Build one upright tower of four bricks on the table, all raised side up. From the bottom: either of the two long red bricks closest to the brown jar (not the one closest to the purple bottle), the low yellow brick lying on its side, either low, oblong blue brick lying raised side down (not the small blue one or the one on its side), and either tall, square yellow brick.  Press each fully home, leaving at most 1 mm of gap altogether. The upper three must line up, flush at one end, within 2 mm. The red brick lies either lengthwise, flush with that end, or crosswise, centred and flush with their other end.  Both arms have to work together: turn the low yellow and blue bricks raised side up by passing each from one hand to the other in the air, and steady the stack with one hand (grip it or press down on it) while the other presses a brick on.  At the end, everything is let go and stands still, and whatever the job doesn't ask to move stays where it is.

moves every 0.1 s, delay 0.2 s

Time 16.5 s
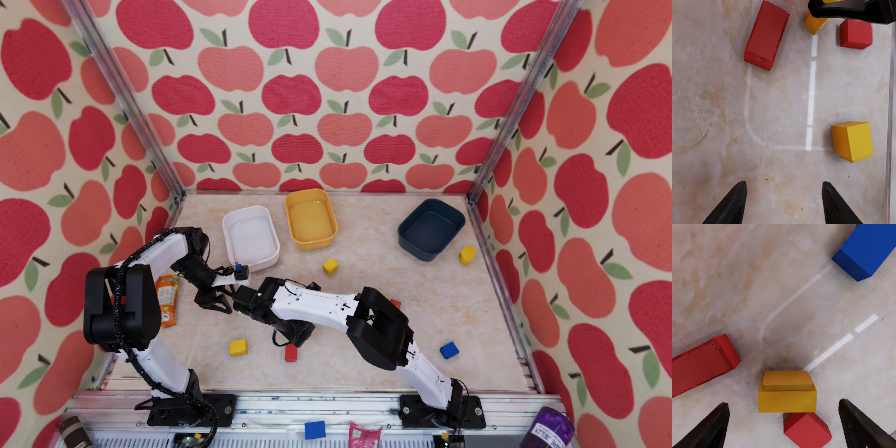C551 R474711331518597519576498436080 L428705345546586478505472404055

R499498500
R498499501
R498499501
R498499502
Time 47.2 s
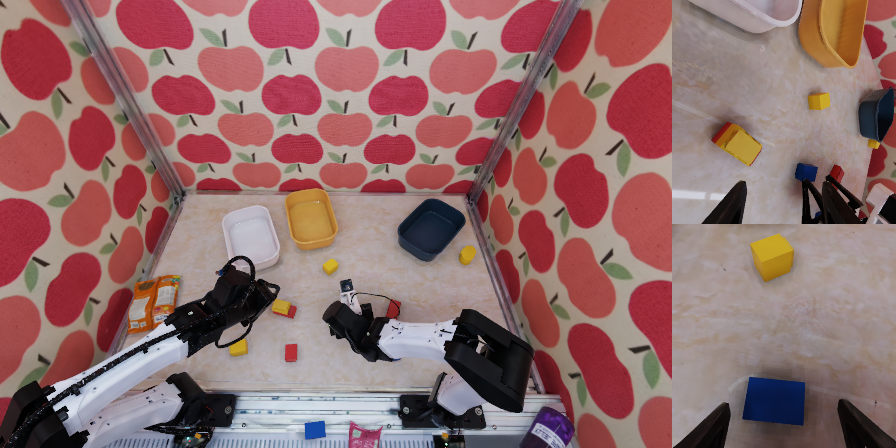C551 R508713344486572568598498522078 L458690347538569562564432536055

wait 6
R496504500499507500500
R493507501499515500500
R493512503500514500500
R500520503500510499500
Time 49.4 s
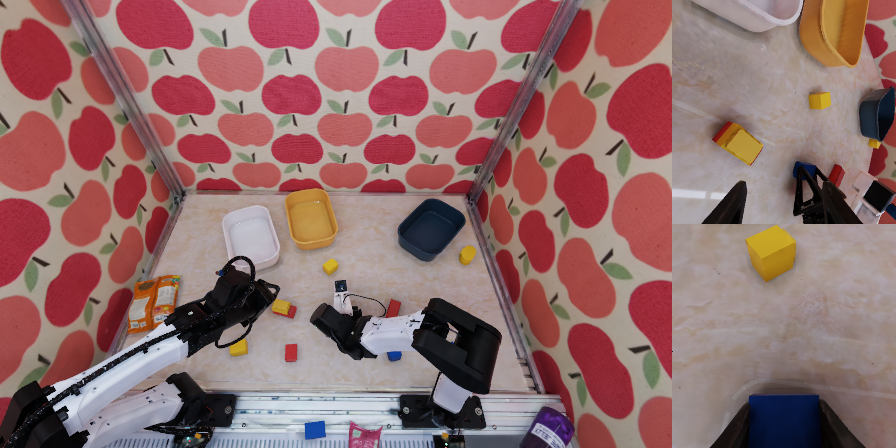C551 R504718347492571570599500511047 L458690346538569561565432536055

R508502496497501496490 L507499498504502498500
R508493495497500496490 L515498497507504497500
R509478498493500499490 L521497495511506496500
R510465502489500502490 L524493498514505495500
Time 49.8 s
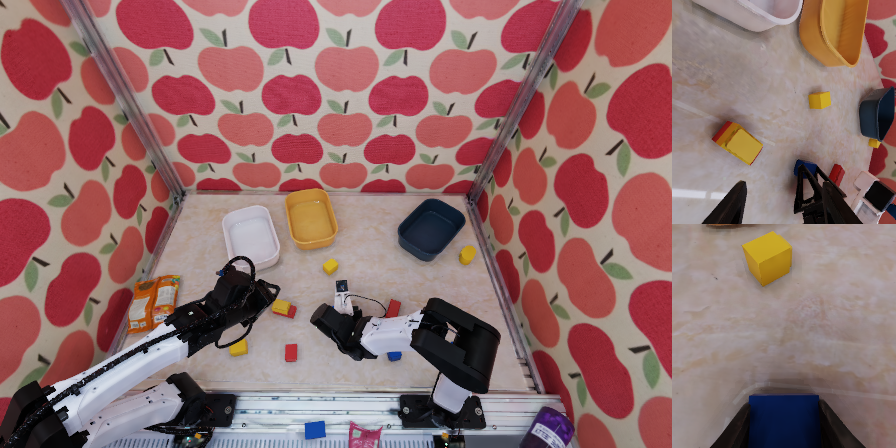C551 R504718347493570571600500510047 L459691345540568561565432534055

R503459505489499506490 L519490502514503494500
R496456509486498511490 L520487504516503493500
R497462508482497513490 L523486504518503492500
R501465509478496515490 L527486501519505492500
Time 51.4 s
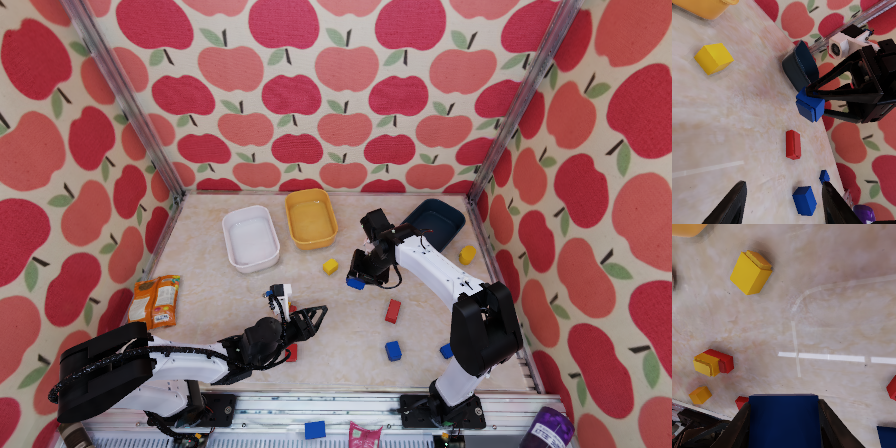C551 R513692356459591503590540482046 L493692337571525566553419474055

R483477482485497517490 L522464507516504488500
R484476483486498516490 L521462509513503488500
R484476486487498515490 L519469509511503491500
R486477488489498514490 L514478508508502494500
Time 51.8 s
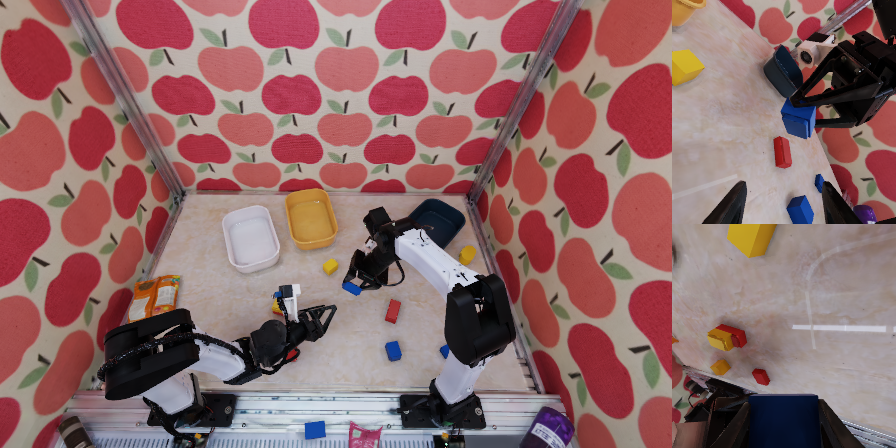C551 R511691352450586488585546474046 L499689339574514566547420464055

R487478490492498512490 L510484506507502496500
R488478490492499513490 L507485508506501496500
R487477490491499514490 L507486509505501496500
R486477489489499515490 L507486509505500496500
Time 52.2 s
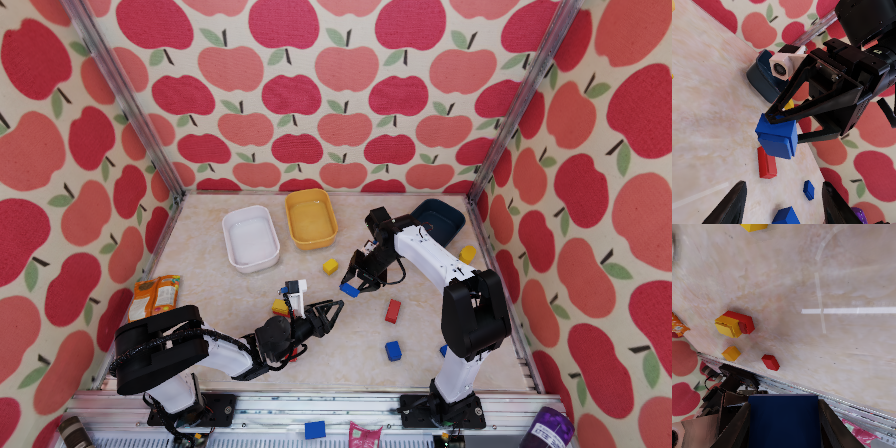C551 R509689350445581481582548469046 L502687340576510565545420460055

R486476489488499515490 L507486509504500496500
R487477491491498513490 L506487507504500497500
R489477493495498511490 L504488505504500497500
R490478495498498510490 L503491504504500498500
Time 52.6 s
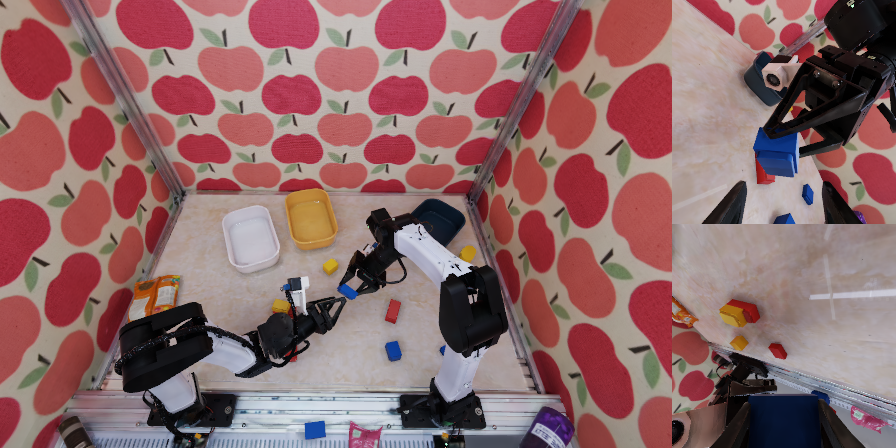C551 R508689348440575474578550463046 L503686342576508565543419460055

R491479495499498509490 L502492503504500498500
R492480496500498509490 L502492503504500498500
R492480497500498508490 L502492503503500498500
R493482497501498507490 L502491503503500498500
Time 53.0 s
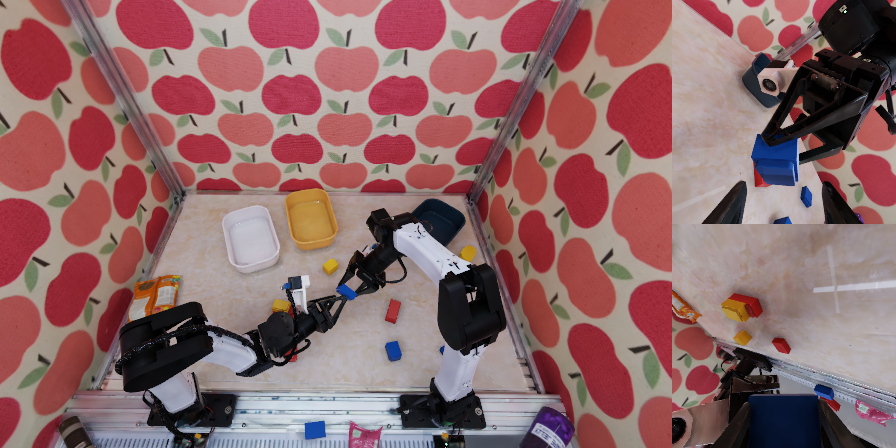C551 R507688347438573472577551462046 L504686342576508565543420459055

R495486498501499506490 L501491502503500498500
R497492497500499504490 L501494501
R499494498 L500497500
R500496499
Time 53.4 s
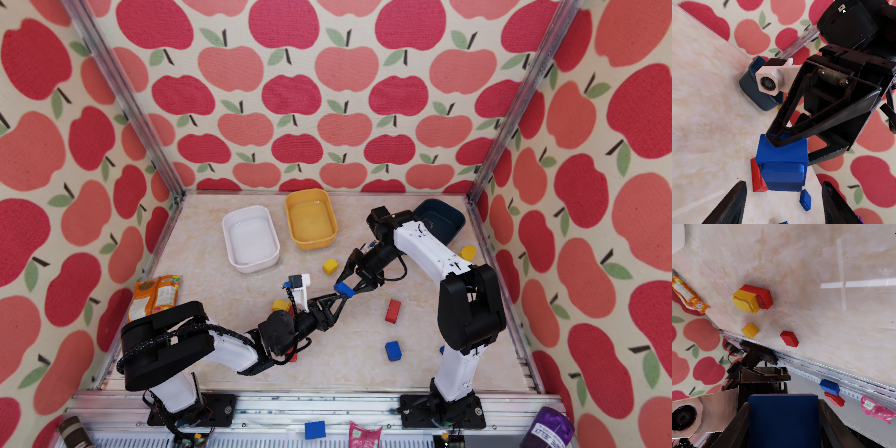C551 R505684347434570471575555463046 L504684343576505565542420457055

R500497500
R501498501
R501498501
hold
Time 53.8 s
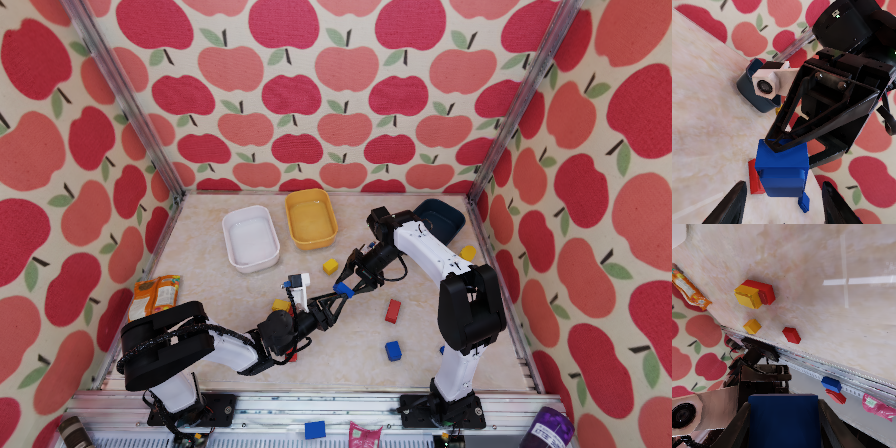C551 R505684346434569470574555463046 L504683343576505565542420457055

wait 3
L500499502499500499500
L501497503498500498500
L504496508
L508496511
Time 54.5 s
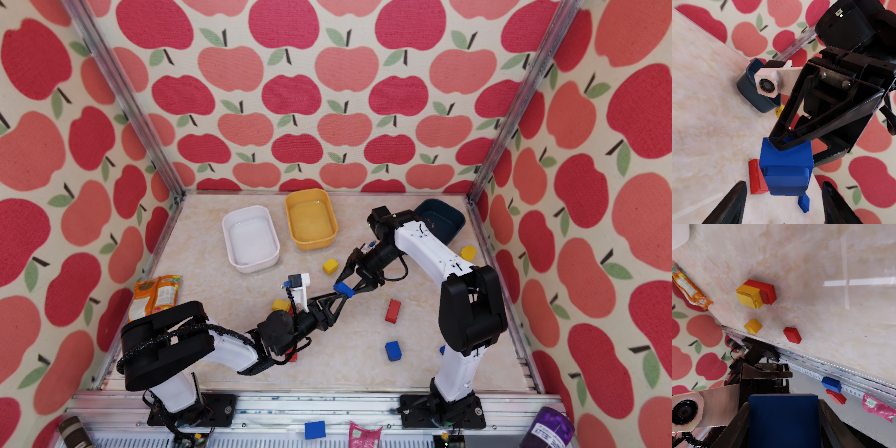C551 R505683346434569471574556463046 L504683343576504565542420457055

L507498510
L505504506497500501500
L503508502496501502500
L502508500496501502500
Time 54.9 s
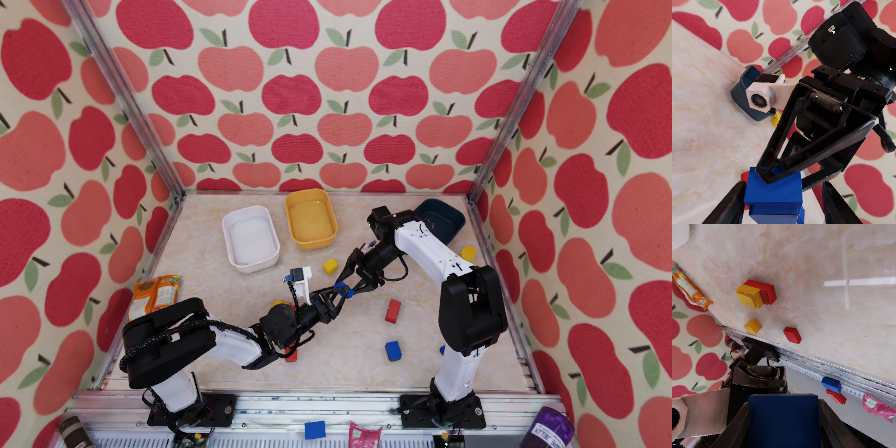C551 R505683346434569471574556463046 L506680347576501566539419456055

L502507500497500502500
L501507500497500501500
L501506500497500501468
L501505500498500501468
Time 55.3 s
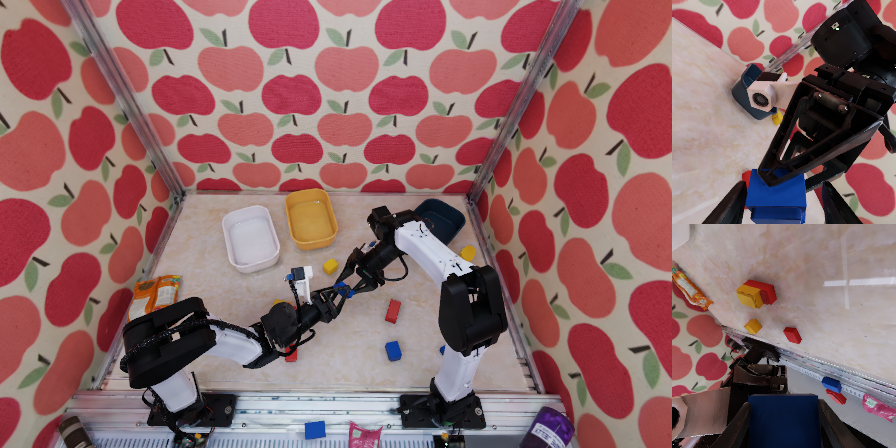C551 R505683346434569471574556463047 L506680347576503565540419457055

L500503500498500501482
L501501499499500500493
L501501499499500500493
L500501499499500500493
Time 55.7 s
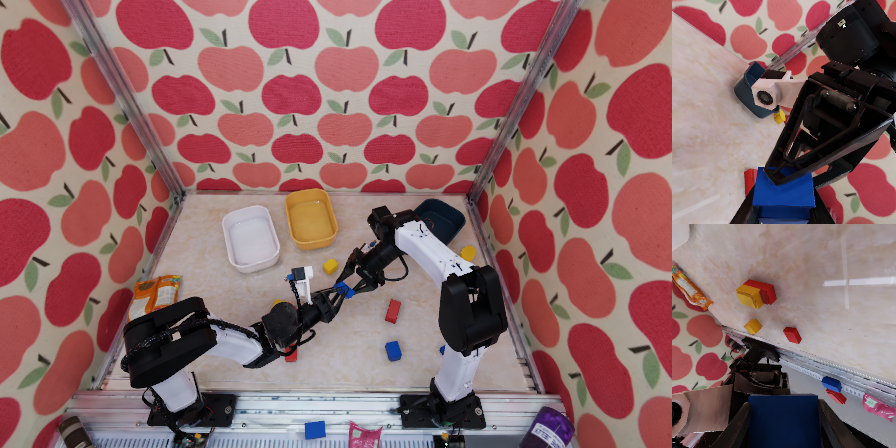C551 R505683346434569471574556463047 L506681347576504565541419458031

R499501500501500499524
R499501500501500499524
R500500500500500500517
R501500499 L500497500
L500496500
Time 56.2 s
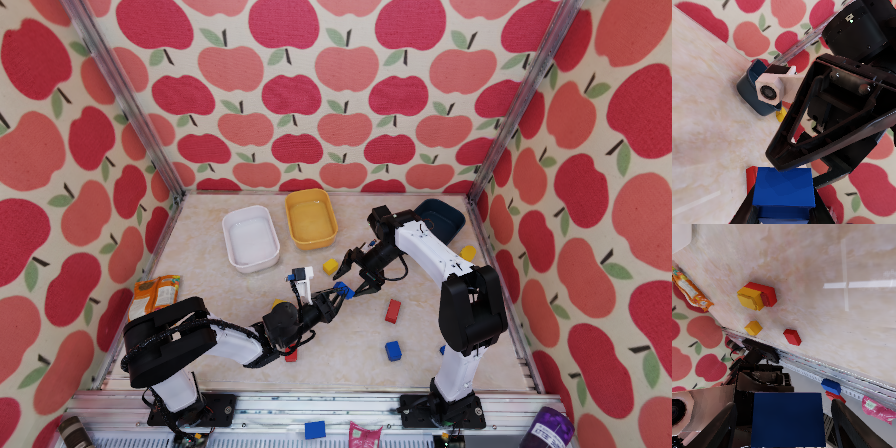C551 R505683347434569472574556464069 L506683347576506565541418460031

R500500498 L500496500
R505496503 L495497493
R511492508 L490499486
R510493512506497501500 L477502481496498500490
R508500512512493502500 L466502478490496500490
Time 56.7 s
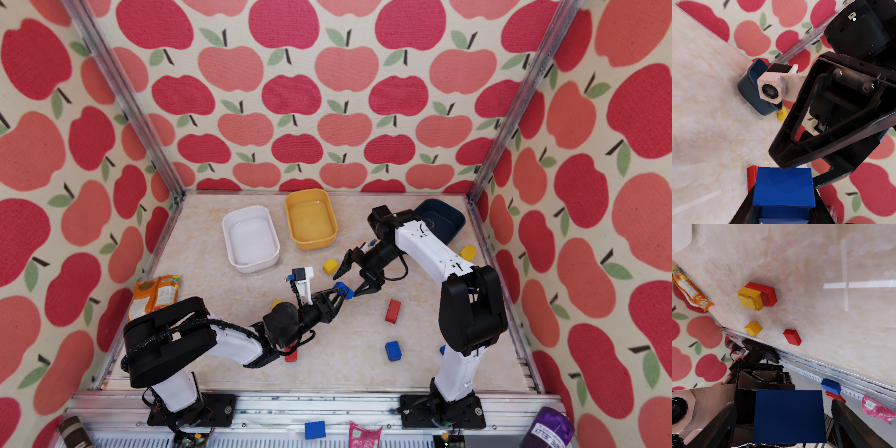C551 R506682348433569473574557464069 L506684346576507565542419460031

R499512504516489501500 L461499488484493499490
R492517500520488502500 L462505497478491501490
R488520498523487503500 L463518503474490505504
R484519497525487504500 L461530505470490508500
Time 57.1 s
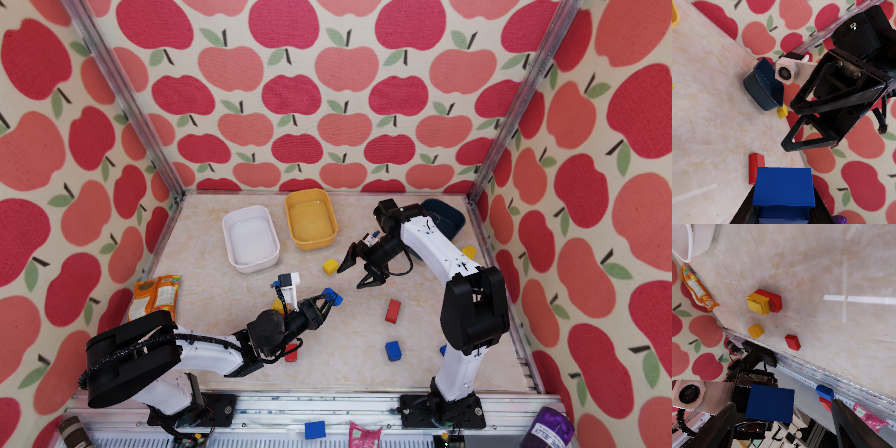C551 R508682351434571478575562476069 L497678341574509566539413469031

R482517501527487504500 L461532505469490509490
R482518503528488504500 L463529504469491508490
R481517504529488505500 L466524502469492507490
R481517505529488505500 L466523500469493506490
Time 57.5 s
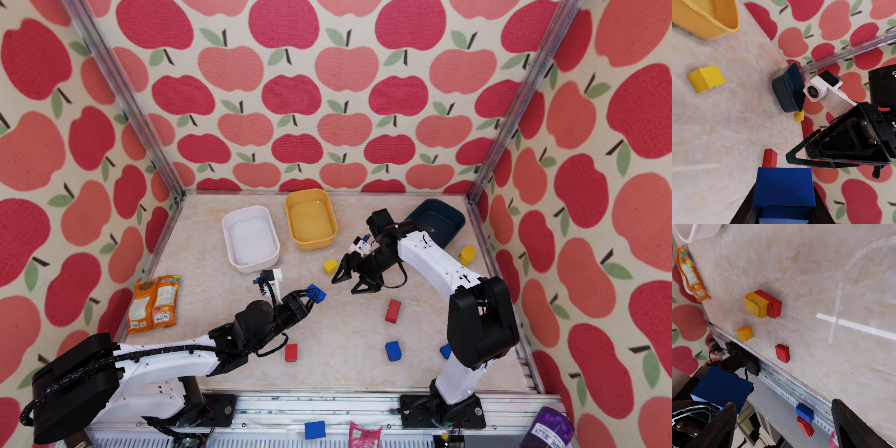C551 R503686347434574485574567500069 L485682345565529570544410496031

R480516507529488505500 L465524498468494506490
R480515508530487505500 L465523496468494505490
R480515507530487506500 L467522494468494505490
R480514507530488506500 L469520492469494504490
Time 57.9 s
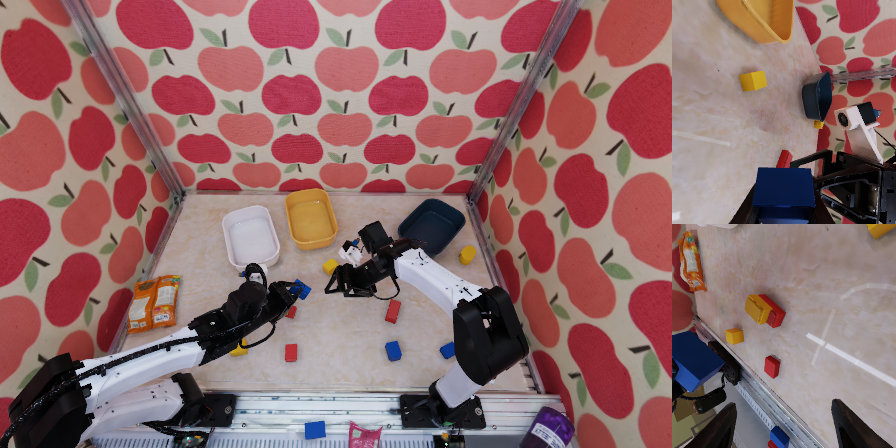C551 R499692346433574495571566524069 L474684349557549566546415524031

R479512507530488506500 L474520491469495504490
R478510508531488506500 L479521491469494504490
R478509508531488507500 L484524491468494504490
R478509508532488507500 L487524490468494503490
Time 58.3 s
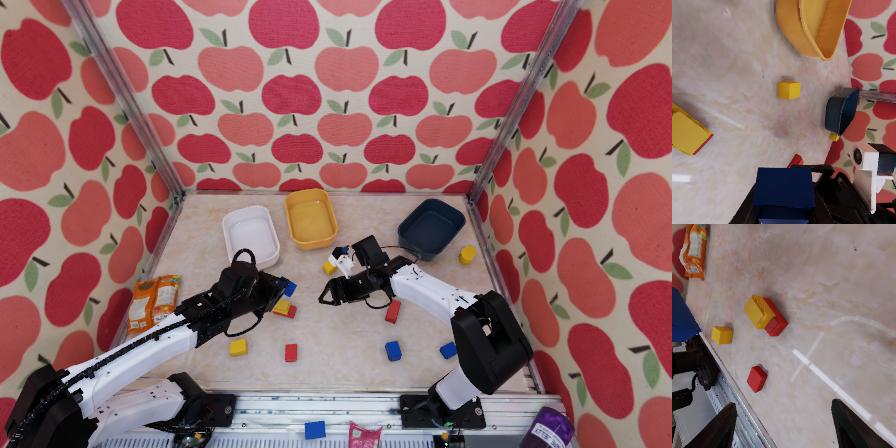C551 R494697345430572503564560548069 L466686351550566556545425549031

R478508507532488507500 L486522491468493503490
R477507507532488508500 L487520490468493503490
R477507508532488508500 L487519490468492503490
R478508508532488508500 L487519488468492503490
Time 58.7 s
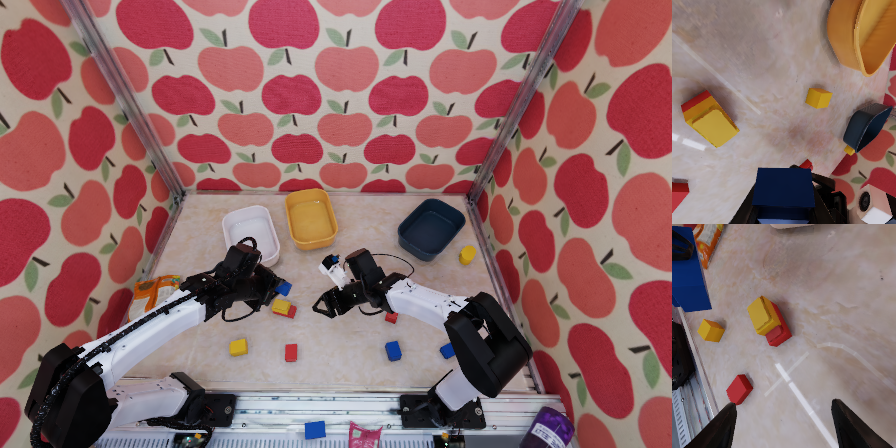C551 R489702343427567511554548569069 L463690353545580540542442570031

R478511507531489507500 L486519487468492503490
R478513505530489506500 L485519486467492503490
R478512504530489507500 L485518485467492502490
R477510505531488507500 L486517484466491502490
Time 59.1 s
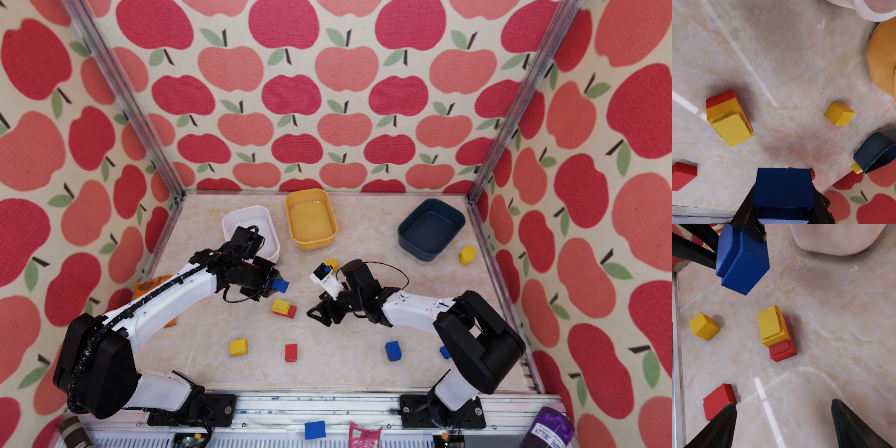C551 R484706343422560517542531585069 L460694356540589523536462585031

R474514507528490507500 L490519480468492502490
R471516508524492507500 L494519476471493502490
R472516508519495506500 L496519474474494502490
R477510508516497506500 L496515475478495502490
